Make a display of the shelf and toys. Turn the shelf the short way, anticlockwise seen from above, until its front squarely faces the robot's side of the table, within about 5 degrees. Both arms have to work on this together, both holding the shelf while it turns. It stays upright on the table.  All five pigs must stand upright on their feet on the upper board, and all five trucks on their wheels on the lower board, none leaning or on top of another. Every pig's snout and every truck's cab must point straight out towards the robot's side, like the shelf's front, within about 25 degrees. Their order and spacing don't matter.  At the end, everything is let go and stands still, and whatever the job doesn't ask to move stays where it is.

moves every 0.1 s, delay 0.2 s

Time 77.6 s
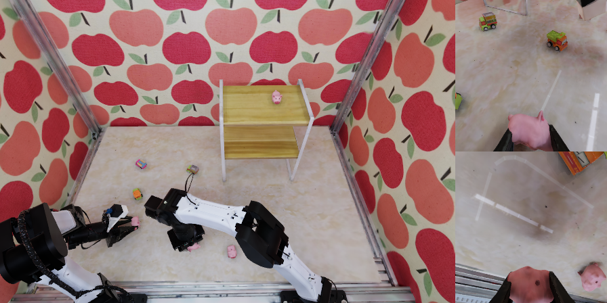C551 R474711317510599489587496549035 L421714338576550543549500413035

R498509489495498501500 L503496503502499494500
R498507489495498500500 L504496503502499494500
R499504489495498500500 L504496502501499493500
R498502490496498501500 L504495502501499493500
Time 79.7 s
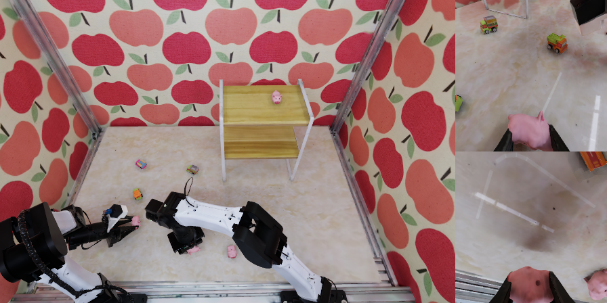C551 R473714316510599487587497549035 L421714338577547543549499413035

R500500493497499500500 L500498502
R500500493497499500500 L499498502
R500500493497499500500 L499499502
R500500494 L499499502
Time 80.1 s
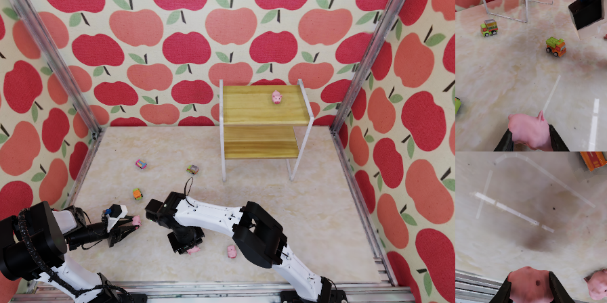C551 R473714316510599487587498549035 L422714339578545544549499413035

R501500496 L499499502
R502500497 L499499502
R502500498
R502500499
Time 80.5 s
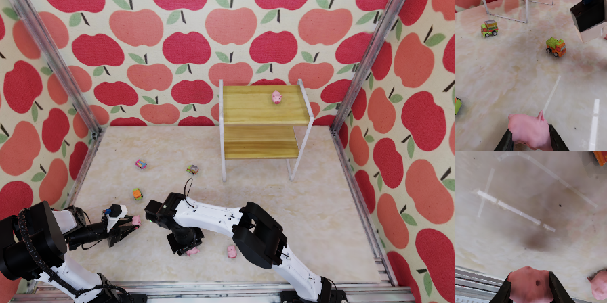C551 R473714315509599486587499550035 L422713339578544544549499413035

R502500499
R502500499
R503500499
R503500499
R502500499
R502500499
R502500499
R503509499 L500509500
R503518499 L500518500
R503523499 L500522500
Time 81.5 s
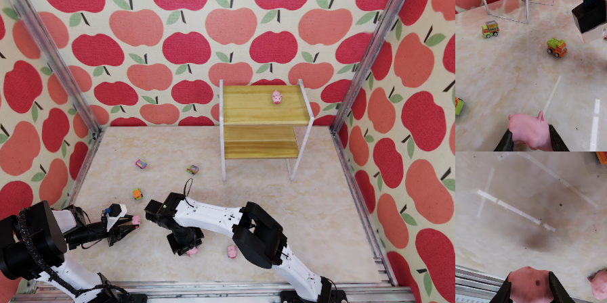C551 R473714314509598485587499550035 L422714339578544544549498413035

R499523501 L500522499
R496515502 L500514499
R495509503 L500508499
R495504503501500502533 L500504500502500502534
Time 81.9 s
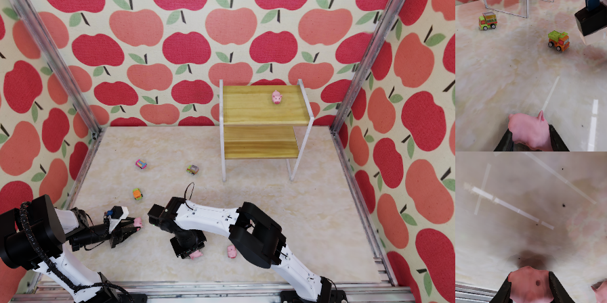C551 R475720313512598484587497550035 L422719339579544543549496413035

R496503502501500502533 L501503498501500502534
R497503502501500501520 L501503498500500501520
R498503502 L502503497
R498503501 L502503497
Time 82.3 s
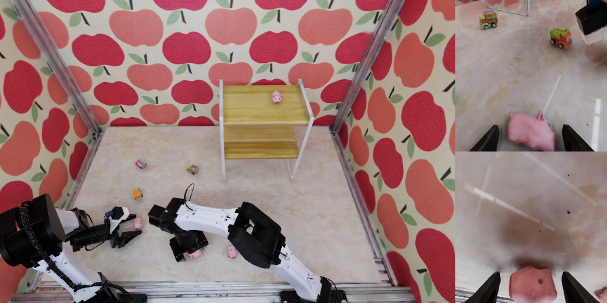C551 R474721314511598484587498550066 L421720340578544544549498413067

R498503501 L502503497
R498502501 L502503497
R498502501 L502503497
R498486503501499501500 L494489493
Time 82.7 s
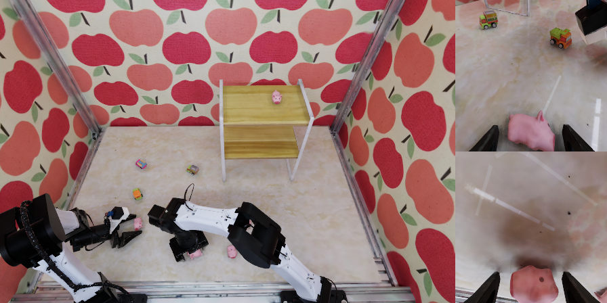C551 R474721314511598485587498550067 L421720340578544544549499413068

R497469504501499502500 L486474490500500502500
R497462505504494508500 L485472491497501509500
R497460506507490514500 L489476493494503517500
R503462505509486518500 L497487490489505522500
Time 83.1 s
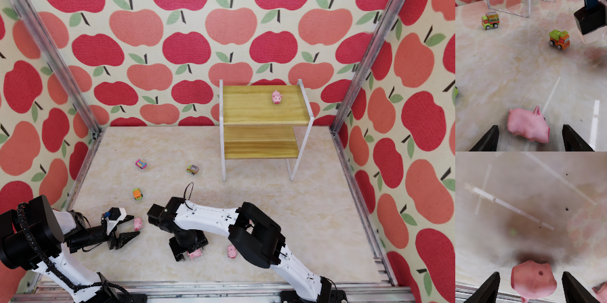C551 R473717314510598485586499551067 L417715339577544547552499415068

R503463507511484522500 L497494489485504524500
R503469510512483524500 L494497491483502525505
R503474512513483526500 L491497493483501526505
R504478514513483526505 L490497494483500527500
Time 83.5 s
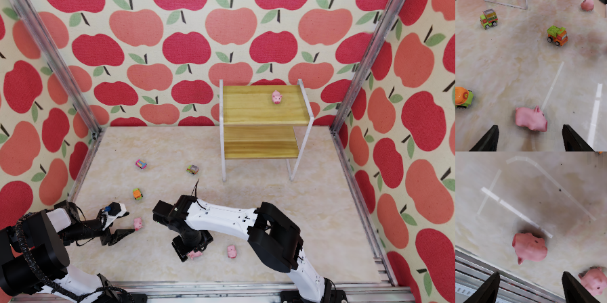C551 R479709312499599490577507564067 L418710337569561539547504412070

R503479515513483528505 L489496494484499528500
R502480514514483529505 L489495494484499529500
R501481513514483529500 L489494496485498530500
R501482513514482529500 L489494497486498530505
